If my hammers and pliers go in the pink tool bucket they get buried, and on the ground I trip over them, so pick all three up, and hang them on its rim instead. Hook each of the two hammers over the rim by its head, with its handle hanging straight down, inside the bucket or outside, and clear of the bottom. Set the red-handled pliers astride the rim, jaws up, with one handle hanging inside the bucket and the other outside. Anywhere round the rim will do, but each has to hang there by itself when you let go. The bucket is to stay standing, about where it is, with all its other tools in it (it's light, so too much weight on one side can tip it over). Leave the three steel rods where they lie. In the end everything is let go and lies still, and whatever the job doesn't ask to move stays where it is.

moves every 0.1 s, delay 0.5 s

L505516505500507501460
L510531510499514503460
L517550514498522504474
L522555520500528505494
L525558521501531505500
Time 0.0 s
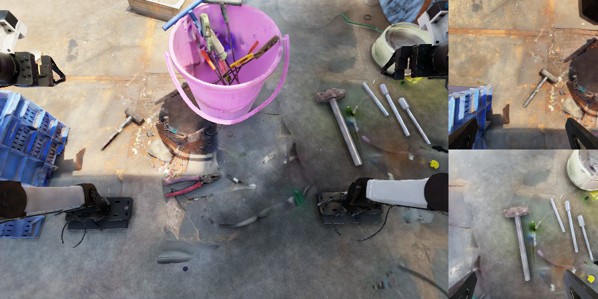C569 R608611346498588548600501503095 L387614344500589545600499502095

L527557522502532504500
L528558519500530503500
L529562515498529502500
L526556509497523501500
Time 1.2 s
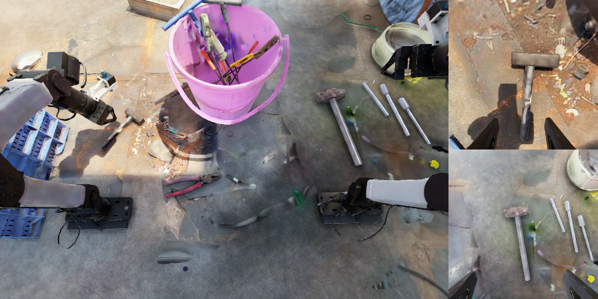C569 R608611346498588548600501503095 L403666346512597522585502447050

L506501498499503497500
L505502498499502498500
L505502498499502498500
L505502498499502498500
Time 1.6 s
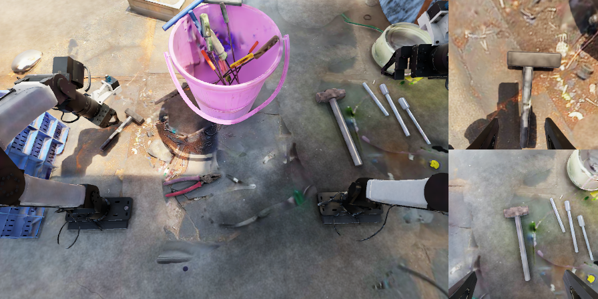C569 R608611346498588548600501503095 L403668346512597522584502446050

L505502497498502497500
L505502496498502497500
L505502496498502498500
L505502496498502498500
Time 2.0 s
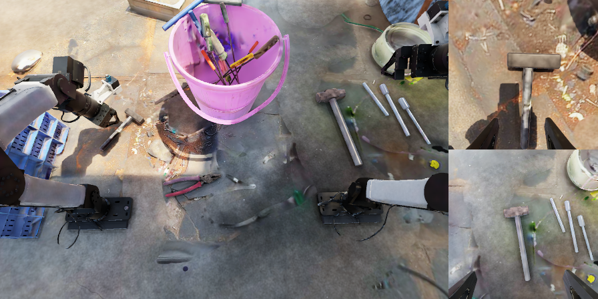C569 R608611346498588548600501503095 L403668347512597523584502445050

L505502496498502498500
L505502496498502498500
L505502496498502498500
L505502496498502498500
L505502496498502498500
L505502496498502498500
L504502496498501498500
L503502497
L501502497
L501501498
L501501498
L500501498
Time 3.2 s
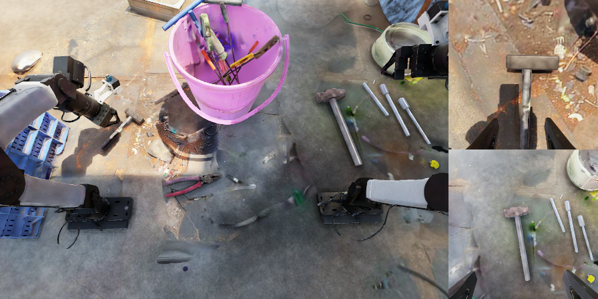C569 R608611346498588548600501503095 L404668347513596523583502444050

L501513502500501499500
L501525507502502499500
L501535508
L500536510503502500500
L500528511504501500500
L500521510505501500500
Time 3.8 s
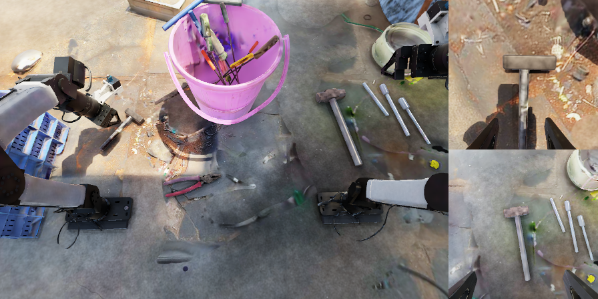C569 R608611346498588548600501503095 L405669346514597522583500444050

L500515507504500500500
L500513503502500500500
L500507504
L500504504
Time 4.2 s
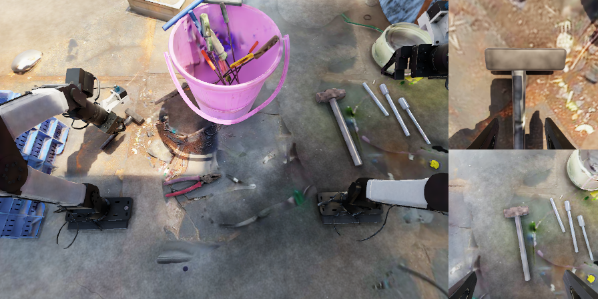C569 R608611346498588548600501503095 L405680345515597518581498442050

L500503503501500500460
L500503501500500500460
L500503500500500500468
L500503499499500500484
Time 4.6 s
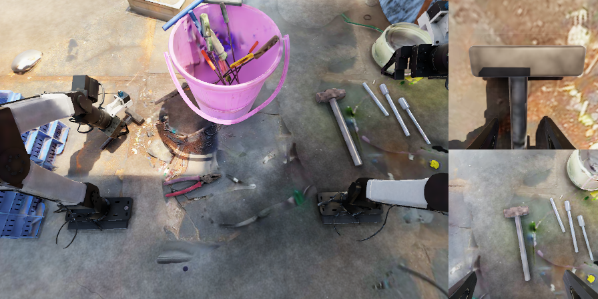C569 R608611346498588548600501503095 L405686345515597519581499442050

L500503499499500500485
L500503499499500500485
L500503499
L500503499
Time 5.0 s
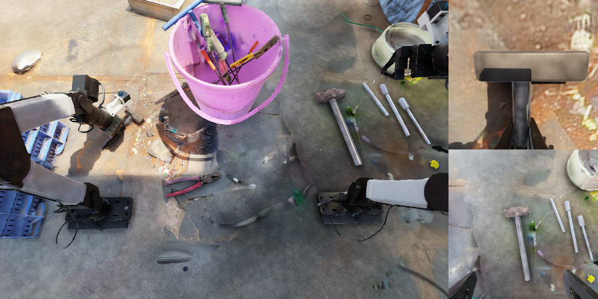C569 R608611346498588548600501503095 L405686346515597520581500442016

L500503499
L500502499
R480498496501503505465 L500502499
R460496493503505510465 L500502499
R437493485504507517482 L503487495498500499490
R429487479506511522500 L506473492496500498490
R426482476505510524500 L518448488498500494490
R427480475504509526500 L529424487501499491490
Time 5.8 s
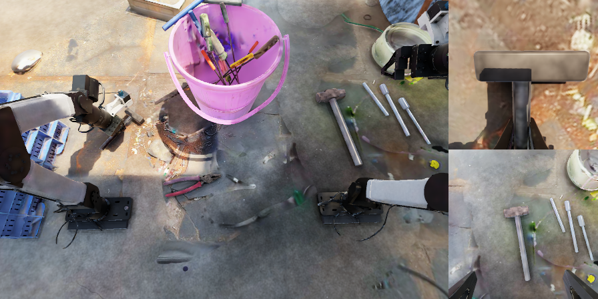C569 R608611346498588548600501502086 L405686346515597520581500442016

R428477476502507527500 L541409490509499486490
R429475477502506527500 L549405491514500483490
R429468478502505528500 L553414482513501480490
R429461479502504529500 L554421473510501479490
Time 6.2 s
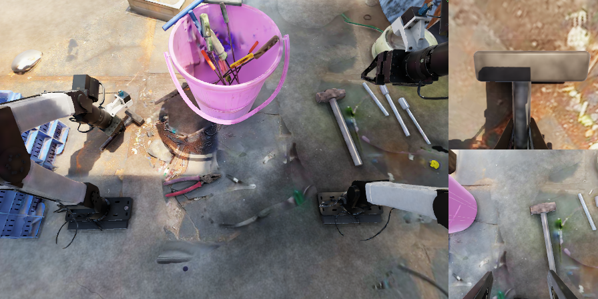C569 R583610339482585549598519505060 L406684342516598513581495441016

R430454479502504530500 L555424471509501478490
R429449480502504531500 L556421473510501478490
R433452477500502528500 L558418476511502476490
R437455475499501526500 L559416478512502475490
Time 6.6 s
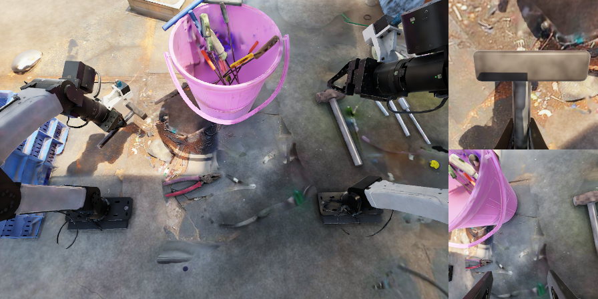C569 R561606330463580547592538508060 L417663339524595520578493438016

R450462478499501523500 L561416483512502475490
R459467482499501520500 L564415487513501476490
R471476491499502515500 L570418493513500477490
R476482496500501511500 L575420500514498478490
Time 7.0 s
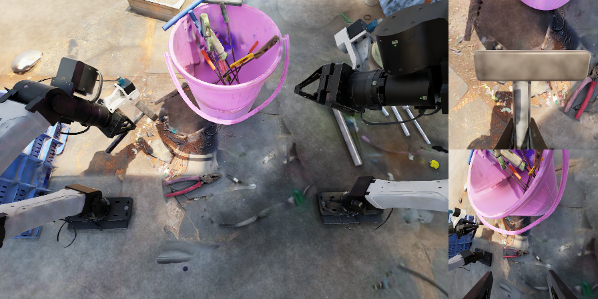C569 R537596319443570543580558512060 L433646327539589522572485432016

R485485500501502508500 L580428505513497479490
R491485502502502507500 L584431506514495478490
R495484503502502507500 L577437504513495478490
R496484503503502507500 L570439502513495477490
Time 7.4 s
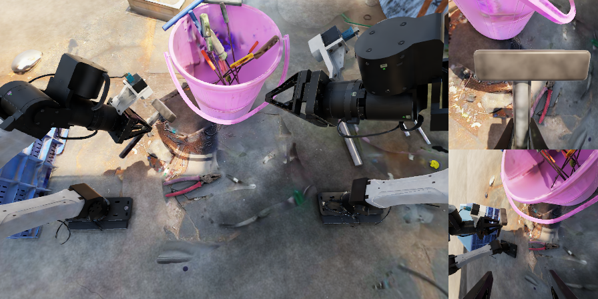C569 R521590309430561537569571513060 L452629317554581520562477425016

R497485503503502506500 L555442504511495478490
R497485503503502506500 L546443504511495479490
R498486502502501505500 L532444509510495479490
R498486502502501505500 L522445512510494479490
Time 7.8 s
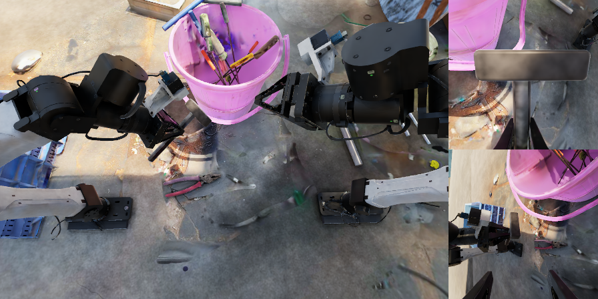C569 R517590308428560536567573512060 L475621311560578518555476420016

R498486502502501505500 L515445515509494480490
R498486502502501505500 L514446515509494480490
R498487502502501505500 L514446515509495480490
R498486502502501505500 L514447514509496480490
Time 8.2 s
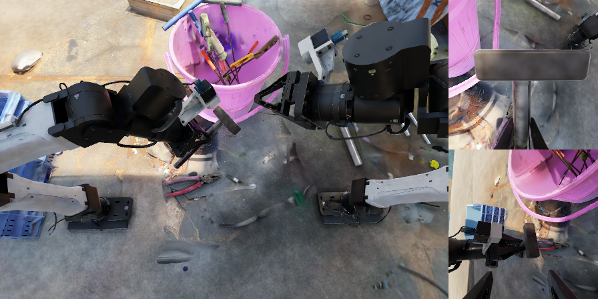C569 R517589309428559537566574512060 L490620306562577517552476418016

R498488502502501505500 L514447514509496480490
R498489502502501504500 L514447514509496480490
R498490502502501504500 L514447513509496480490
R498490501502501504500 L514447513509496480490
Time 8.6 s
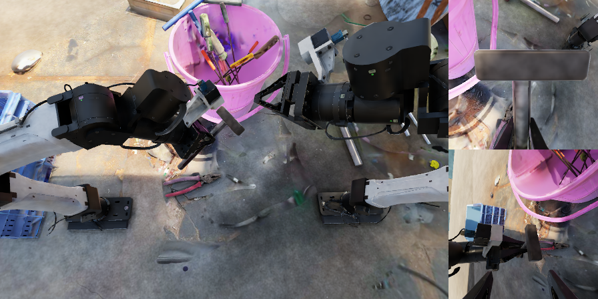C569 R517589309428559537566574512060 L491619305562576518553476418016

R498490501502501504500 L514447513509496480490
R499490501502501504500 L514447513509496480490
R499490501502501504500 L514447513509496480490
R499490502502501504500 L513449512509496481490
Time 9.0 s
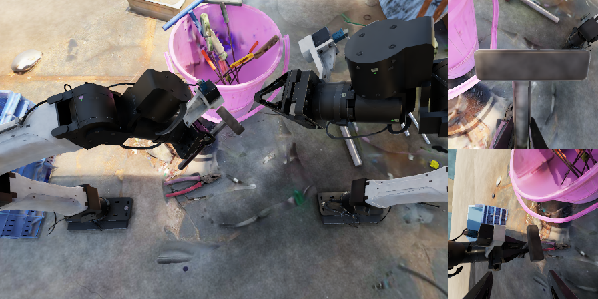C569 R516589309427558537566574512060 L491619305562576518553476419016

R499490502502501504500 L511456509508497484490
R499490501502501504500 L508467507506498487490
R499491501502501504500 L506477505505499491490
R499491501502501503500 L506482504504499492490
R499491501502501503500 L506483504504500492490
R499491501502501503500 L506483504503500492490
